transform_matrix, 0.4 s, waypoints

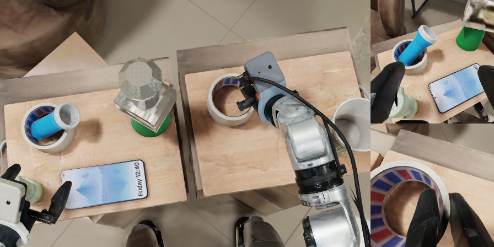R 408 -126 83, 68 22 -70, 30 -95 0, 13. L 281 238 171, 79 -37 -49, -42 -91 0, 75. Camera 150 31 920, 24 -4 -97, -15 -99 0
right matrix: 0.669 0.301 0.680 0.408 0.210 -0.954 0.216 -0.126 0.713 -0.001 -0.701 0.083; gripper: 0.013
left matrix: 0.444 -0.424 0.789 0.281 -0.210 -0.906 -0.368 0.238 0.871 -0.002 -0.491 0.171; gripper: 0.075

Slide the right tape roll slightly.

right matrix: 0.666 0.301 0.683 0.409 0.212 -0.953 0.214 -0.116 0.716 0.002 -0.699 0.081; gripper: 0.000
left matrix: 0.536 -0.347 0.770 0.262 -0.208 -0.938 -0.277 0.290 0.818 -0.012 -0.575 0.162; gripper: 0.076
